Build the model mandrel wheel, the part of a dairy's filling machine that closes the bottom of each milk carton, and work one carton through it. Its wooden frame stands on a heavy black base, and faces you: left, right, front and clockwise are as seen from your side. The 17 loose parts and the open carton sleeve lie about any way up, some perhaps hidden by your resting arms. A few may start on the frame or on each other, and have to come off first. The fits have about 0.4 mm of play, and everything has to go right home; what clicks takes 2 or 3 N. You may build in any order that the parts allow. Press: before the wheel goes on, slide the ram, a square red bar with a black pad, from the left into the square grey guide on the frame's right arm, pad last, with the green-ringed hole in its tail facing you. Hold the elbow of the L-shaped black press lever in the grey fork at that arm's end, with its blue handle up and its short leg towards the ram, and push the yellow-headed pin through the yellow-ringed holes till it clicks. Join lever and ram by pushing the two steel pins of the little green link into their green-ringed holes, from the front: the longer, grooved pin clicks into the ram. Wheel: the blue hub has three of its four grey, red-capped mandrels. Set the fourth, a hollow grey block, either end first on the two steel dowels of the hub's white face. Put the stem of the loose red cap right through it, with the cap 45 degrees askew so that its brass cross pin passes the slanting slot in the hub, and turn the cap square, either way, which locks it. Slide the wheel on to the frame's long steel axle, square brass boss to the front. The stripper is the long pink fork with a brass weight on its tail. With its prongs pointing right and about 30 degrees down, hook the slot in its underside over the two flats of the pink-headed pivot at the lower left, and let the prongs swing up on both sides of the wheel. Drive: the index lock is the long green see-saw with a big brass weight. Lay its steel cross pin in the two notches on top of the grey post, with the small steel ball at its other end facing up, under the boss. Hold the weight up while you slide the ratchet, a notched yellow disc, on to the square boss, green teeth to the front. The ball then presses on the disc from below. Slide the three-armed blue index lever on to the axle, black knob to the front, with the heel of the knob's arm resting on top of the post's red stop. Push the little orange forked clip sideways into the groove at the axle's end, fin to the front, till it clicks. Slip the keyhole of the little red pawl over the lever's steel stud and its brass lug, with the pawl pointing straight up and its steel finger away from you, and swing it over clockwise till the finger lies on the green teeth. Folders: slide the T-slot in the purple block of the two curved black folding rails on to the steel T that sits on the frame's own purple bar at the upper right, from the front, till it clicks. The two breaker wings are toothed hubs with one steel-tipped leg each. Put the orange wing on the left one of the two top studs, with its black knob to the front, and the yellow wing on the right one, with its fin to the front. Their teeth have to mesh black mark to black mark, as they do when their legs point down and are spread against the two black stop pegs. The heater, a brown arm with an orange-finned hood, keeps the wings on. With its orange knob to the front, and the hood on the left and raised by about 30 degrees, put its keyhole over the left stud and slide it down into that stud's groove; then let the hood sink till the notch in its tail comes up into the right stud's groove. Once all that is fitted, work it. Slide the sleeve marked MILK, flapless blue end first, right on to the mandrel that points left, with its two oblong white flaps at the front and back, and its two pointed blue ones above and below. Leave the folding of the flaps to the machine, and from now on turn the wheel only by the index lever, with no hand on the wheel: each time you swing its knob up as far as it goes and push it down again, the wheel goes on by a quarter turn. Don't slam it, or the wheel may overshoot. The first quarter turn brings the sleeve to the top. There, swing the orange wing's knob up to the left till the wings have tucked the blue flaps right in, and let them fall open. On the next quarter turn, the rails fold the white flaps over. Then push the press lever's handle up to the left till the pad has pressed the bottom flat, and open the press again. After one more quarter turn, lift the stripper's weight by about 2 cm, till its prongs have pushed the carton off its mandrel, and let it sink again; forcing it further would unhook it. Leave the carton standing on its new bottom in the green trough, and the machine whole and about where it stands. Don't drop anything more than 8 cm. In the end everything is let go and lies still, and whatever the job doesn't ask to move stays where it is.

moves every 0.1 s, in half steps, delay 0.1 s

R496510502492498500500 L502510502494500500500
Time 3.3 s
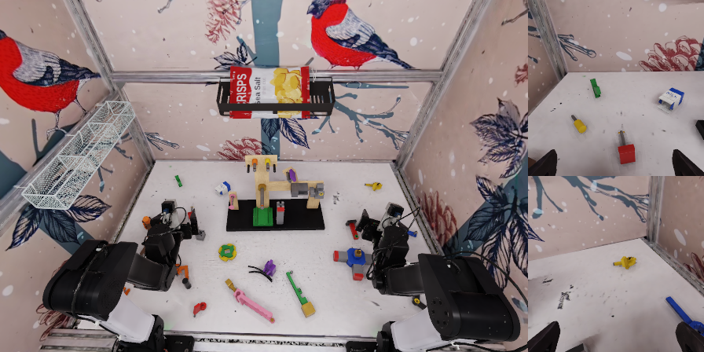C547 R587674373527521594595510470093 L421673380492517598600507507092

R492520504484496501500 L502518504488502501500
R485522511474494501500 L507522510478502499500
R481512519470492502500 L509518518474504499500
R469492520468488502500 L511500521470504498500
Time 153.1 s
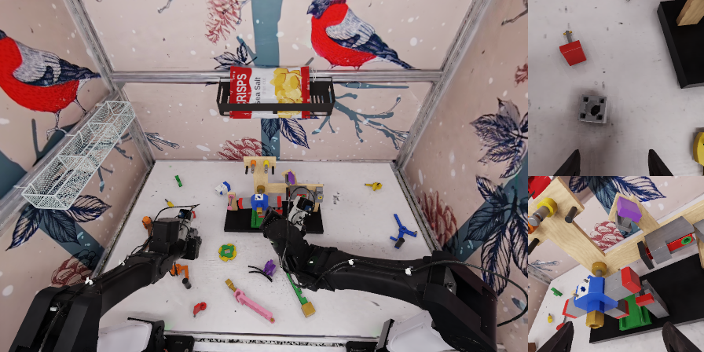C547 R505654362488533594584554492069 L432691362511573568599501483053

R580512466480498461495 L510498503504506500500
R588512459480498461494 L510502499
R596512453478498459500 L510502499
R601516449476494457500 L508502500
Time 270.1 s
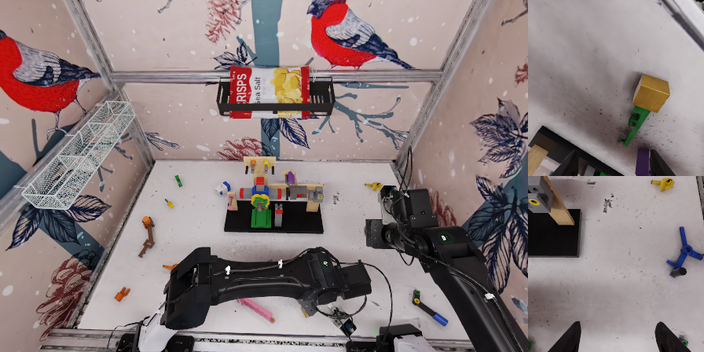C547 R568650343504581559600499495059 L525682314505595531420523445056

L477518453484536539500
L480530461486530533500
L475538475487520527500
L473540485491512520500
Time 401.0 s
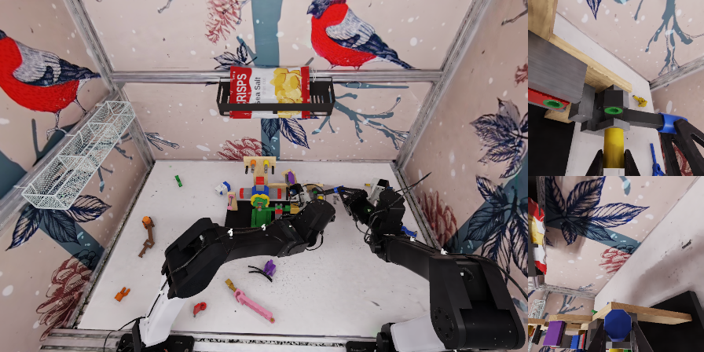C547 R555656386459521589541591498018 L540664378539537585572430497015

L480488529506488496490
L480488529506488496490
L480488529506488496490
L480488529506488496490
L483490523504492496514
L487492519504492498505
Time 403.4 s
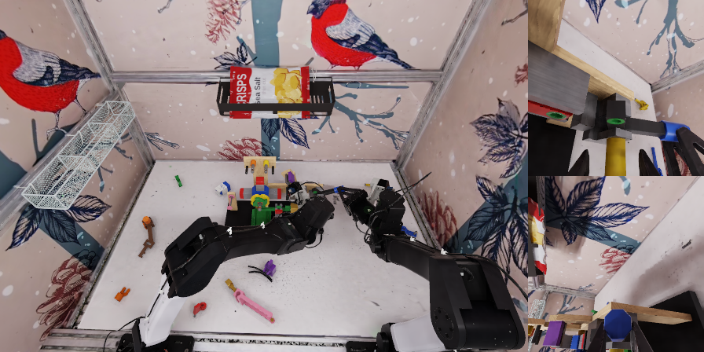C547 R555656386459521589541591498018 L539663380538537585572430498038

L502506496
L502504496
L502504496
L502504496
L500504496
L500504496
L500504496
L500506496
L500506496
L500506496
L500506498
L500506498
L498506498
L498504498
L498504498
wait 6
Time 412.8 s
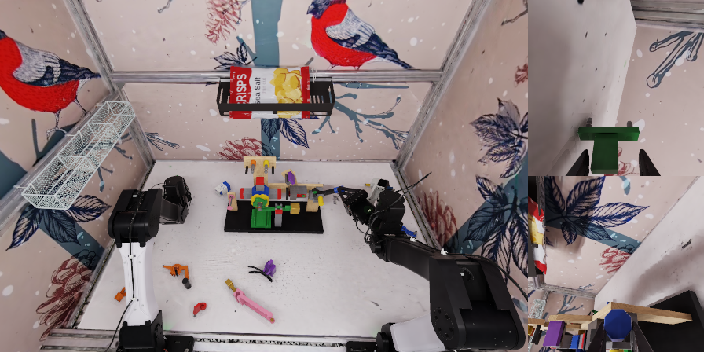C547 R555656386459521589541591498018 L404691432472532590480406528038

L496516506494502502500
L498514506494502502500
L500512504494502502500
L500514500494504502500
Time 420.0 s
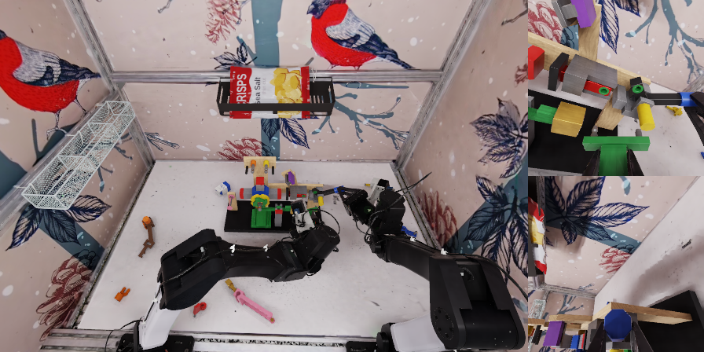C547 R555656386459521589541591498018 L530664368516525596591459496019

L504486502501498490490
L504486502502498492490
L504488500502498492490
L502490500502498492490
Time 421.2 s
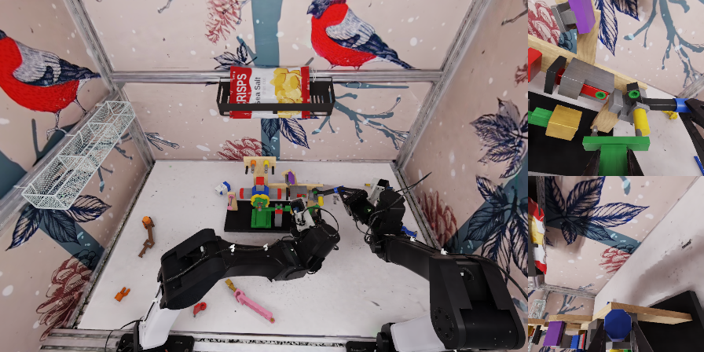C547 R555656386459521589541591498018 L530663369516524596589455496019

L498494500
L498496500
L498496500
L498496500
L500496500
L500496500
L498496500
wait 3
L500498506
L501498510
L501498522
L500500530
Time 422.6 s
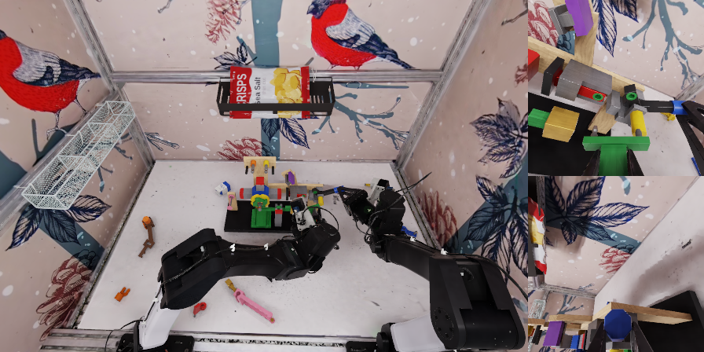C547 R555656386459521589541591498018 L531662369516523596589454496019

L499500528
L501502524
L505500518
L507500516498506502490
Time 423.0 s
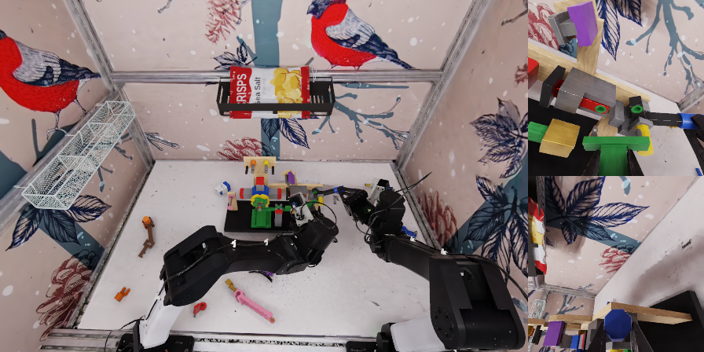C547 R555656386459521589541591498018 L530662374514523596588453498019

L505500518
L505502520
L505502516
L505504512500502506490
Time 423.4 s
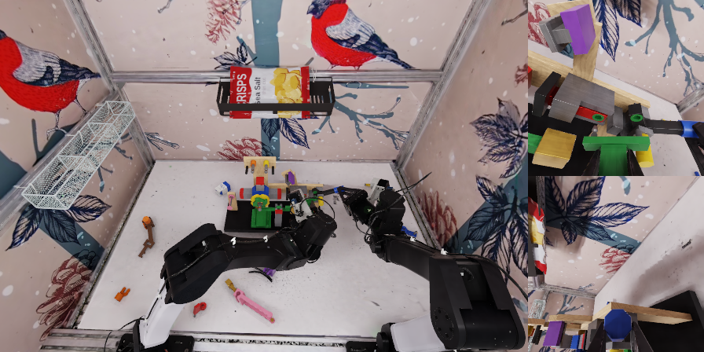C547 R555656386459521589541591498018 L530661376515523596588452498019

L504504506500502506490
L504504504
L502502504
hold
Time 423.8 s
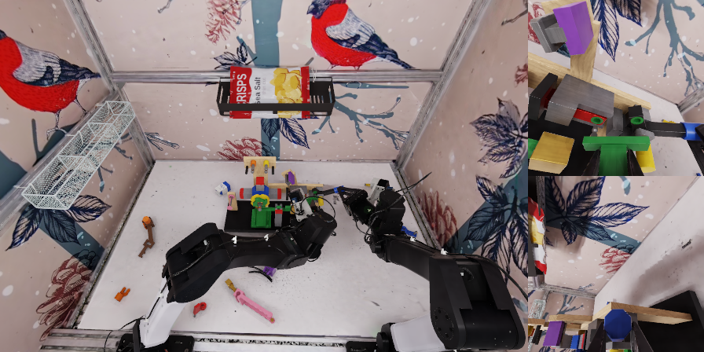C547 R555656386459521589541591498018 L530662377515523596588453498019

hold
hold
hold
hold
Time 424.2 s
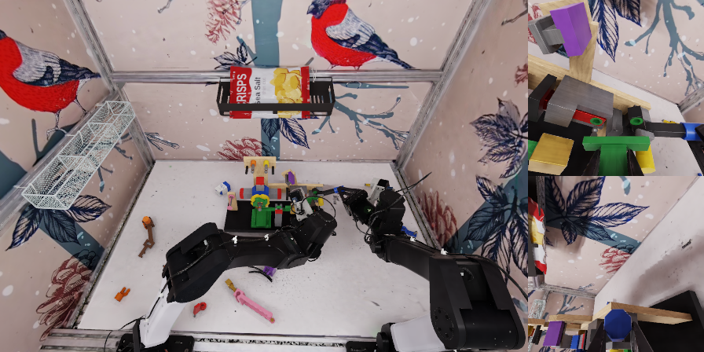C547 R555656386459521589541591498018 L530662377515523596589454497019

hold
hold
hold
hold
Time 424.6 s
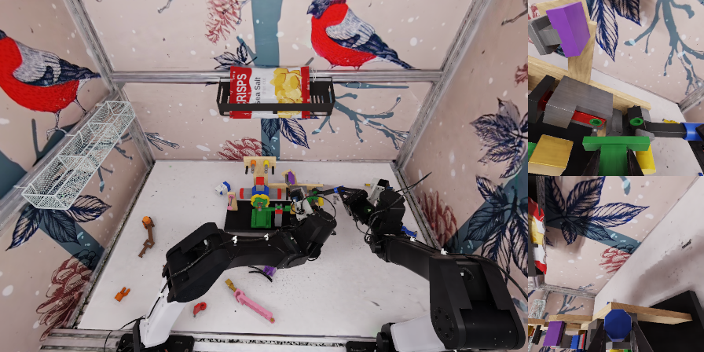C547 R555656386459521589541591498018 L531662378515523596589455497019

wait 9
L500502502
L500502504
L500500506
L500500506
hold
hold
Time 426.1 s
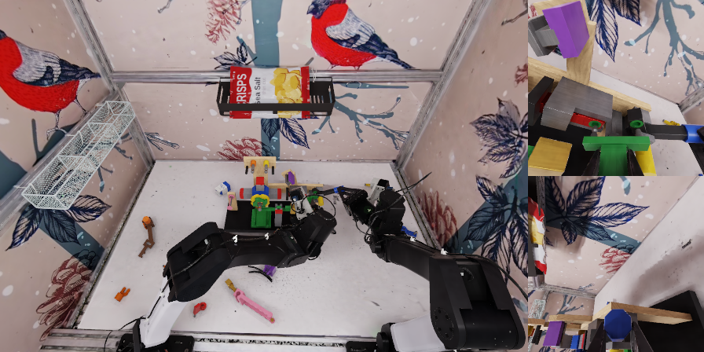C547 R555656386459521589541591498018 L531662379515523596589454497019

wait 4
L500502502
L498502504
L498500506
L498500506
L500498508
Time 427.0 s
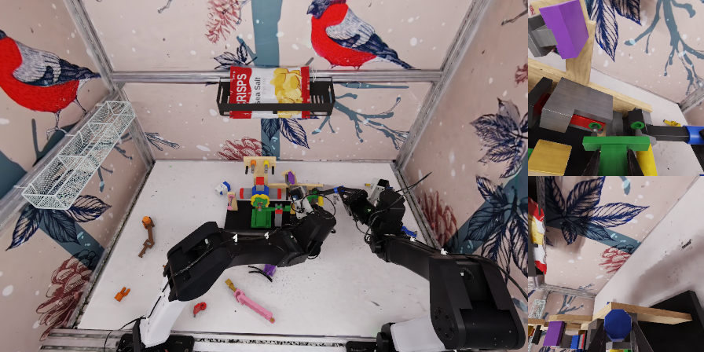C547 R555656386459521589541591498018 L531662379515523596589455497019

L502500508
L501500510
L501500510
L500500508
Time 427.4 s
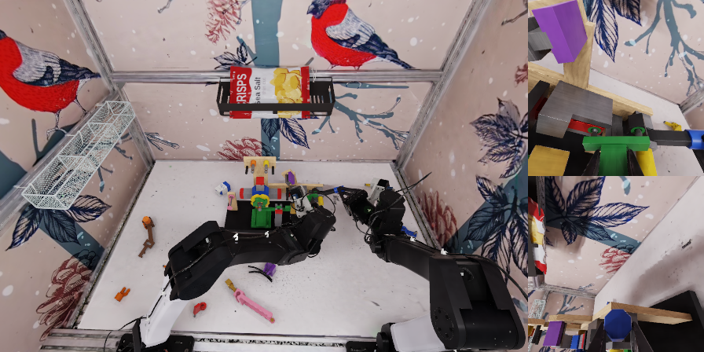C547 R555656386459521589541591498018 L531662381515523596589455497019

L500500506
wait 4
L498498502
L496496504
L493496510502498498490
L489494513502496498490
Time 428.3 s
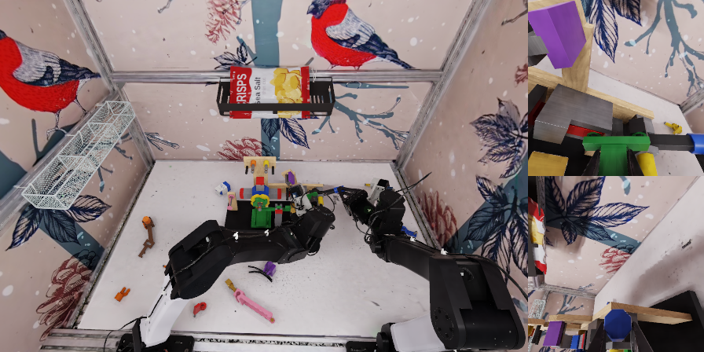C547 R555656386459521589541591498018 L531662382515523596589455497019

L489494513502494498490
L487494517502494498490
L485492521502494498490
L485492521502494498490
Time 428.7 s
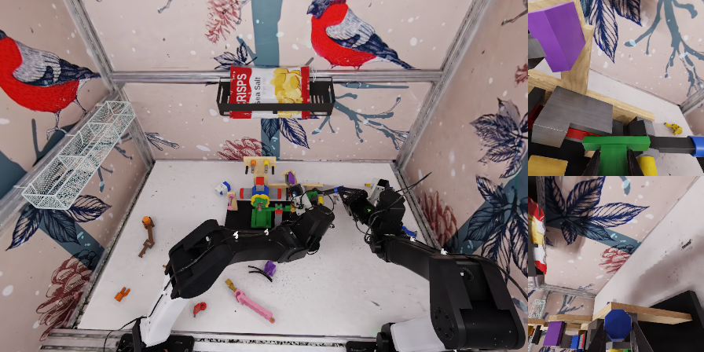C547 R555656386459521589541591498018 L531662382516523596589455497019

L485492521502492498490
L485492521502492498490
L485494519502492498490
L485494519504492496490
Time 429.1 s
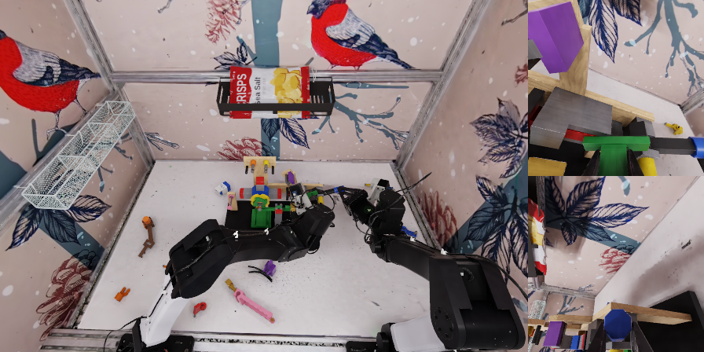C547 R555656386459521589541591498018 L531662383516524596589455497019

L485492519504494496490
L485494519504494496490
L485494519504492496490
L485494519504492496490
L485494519504492496490
L489496515502494496514
L493496510502496498505
L496498506500498498500
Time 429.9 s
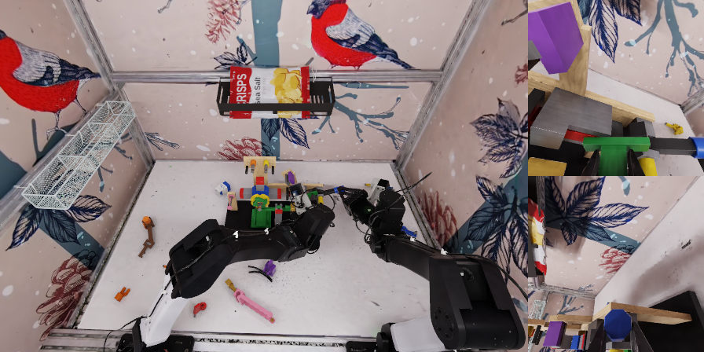C547 R555656386459521589541591498018 L531662383515524596589455497024

L500498500500500500500
hold
L498500500500500500508
L498500500500498500508
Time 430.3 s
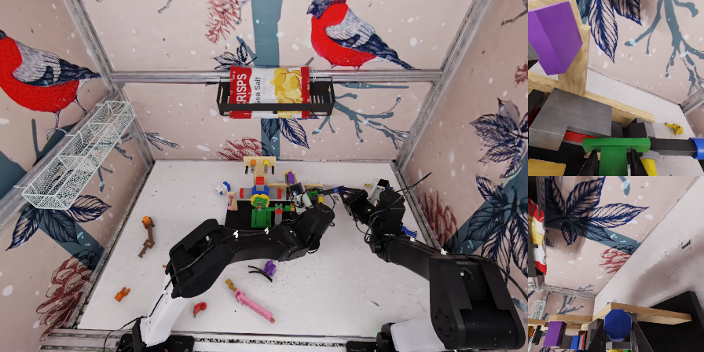C547 R555656386459521589541591498018 L531662383516524596589455497026

L498500500500498500505
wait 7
R504504500498498508490 L498498492
R506508500499500514490 L497496484
R504506500499498514490 L492492466
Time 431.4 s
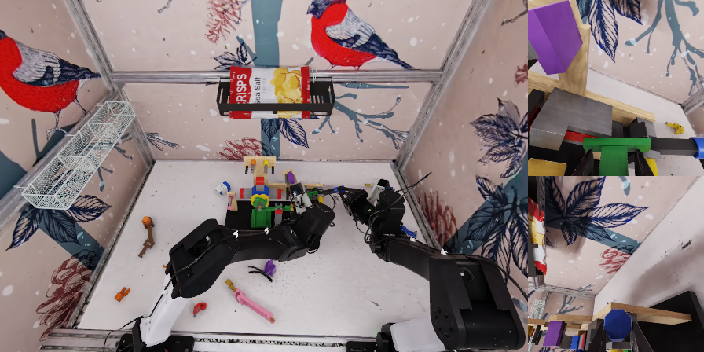C547 R555656386459520589541591498018 L531662383515524596590456497031

R502506498499498512490 L485490453500498502500
R502504498499500510490 L475480447496502506500
R500502498500500508490 L467458450494504508500
R500502498500500506490 L447432475495502510508
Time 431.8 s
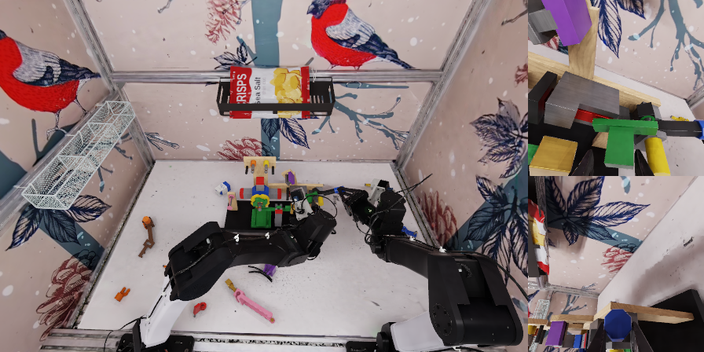C547 R555657386458519589538592498018 L530664378514526595591459498031

R500502498500500506490 L432420494493500512508
R500502500500500506490 L424426502491500517508
R500502500500500506490 L418436506489502521500
R500502500500500506490 L418446500487504523506
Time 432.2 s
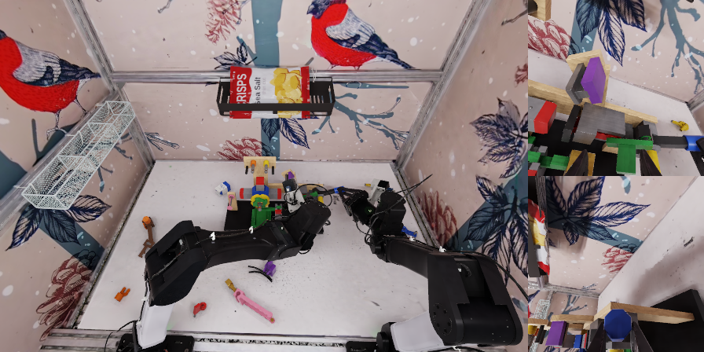C547 R555657386458519589538592498018 L522652378512529595593463500041

R500502498498500506490 L421450492485508523505
R500502498498500506490 L419452484485508523507
R502502498498500506490 L415454482485508525500
R500502498498500506490 L409458479483508525506
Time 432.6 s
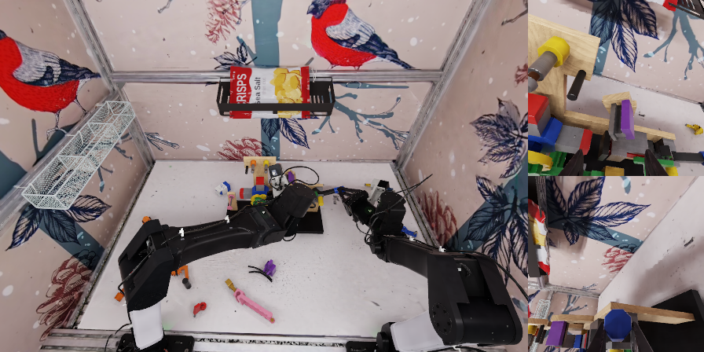C547 R555657386458519589538592498018 L510643380509534594595470502049

R500502498498500506490 L407462475483508525500
R500502498498500506490 L402466467481508523506
R502502498498500506490 L402470461481508523500
R502502498498500506490 L391474452477510525505
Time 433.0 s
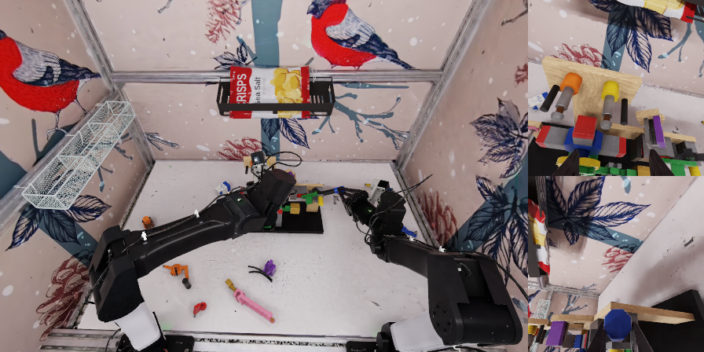C547 R555657386458519589538593498018 L496634378506541591598479503055

L383478444475510527500
L370482435473510527500
L364486427471512526500
L360512431469514526500
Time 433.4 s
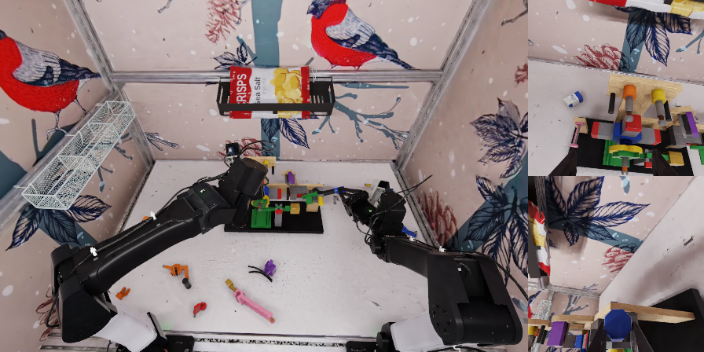C547 R555657386458519589537593498018 L478627373503548587599488503059

L361534439467516526500
L365568445461518526500
L371586447459520522500
L380598436457522516500
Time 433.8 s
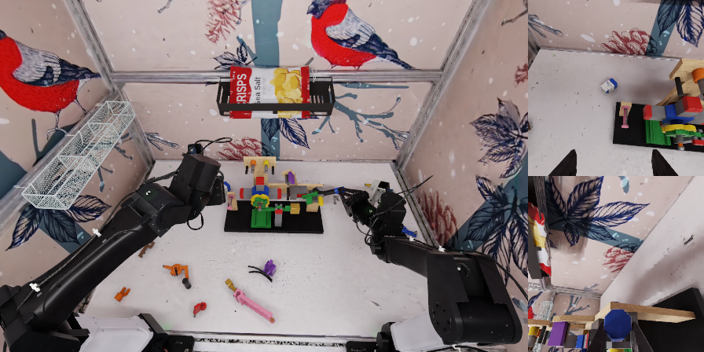C547 R555657386458519589536593497018 L453628367498560580600498504059

L390598426458526510500
L407590415464526504500
L421584410470524498500
L450568423478520495500
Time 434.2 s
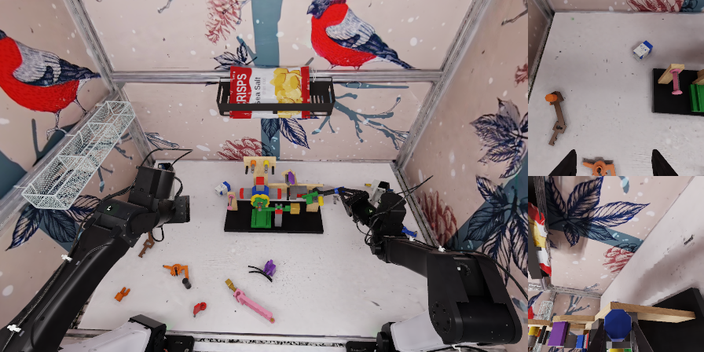C547 R555657386457519589536593497018 L430642358495574567600504503059

L471552437484516493500
L496532462490516495500
L511522477494514494500
L513514485496512496500
